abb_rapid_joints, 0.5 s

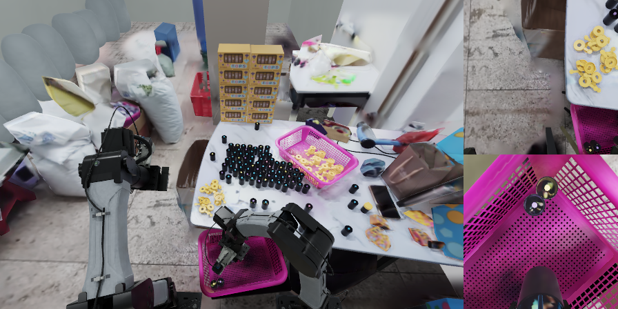R joints 50 109 56 -36 -15 -96, 163 34 -22, -19 18 -96, 56 83 5, 27. L joints 14 76 99 -83 7 12, 276 276 318, 50 1 -87, 0 -100 0, 92. Camera -96 19 846, 68 2 -74, 3 -100 0
T_ROB_R: MoveAbsJ [49.9,109.0,56.2,-36.3,-15.4,-96.4], vmax, fine, tool0;
T_ROB_R: g_MoveTo 27.0;
T_ROB_L: MoveAbsJ [13.9,76.3,98.8,-83.2,6.7,12.0], vmax, fine, tool0;
T_ROB_L: g_MoveTo 92.2;

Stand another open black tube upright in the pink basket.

T_ROB_R: MoveAbsJ [52.7,116.8,51.4,-27.2,-15.9,-96.2], vmax, fine, tool0;
T_ROB_R: g_MoveTo 16.5;
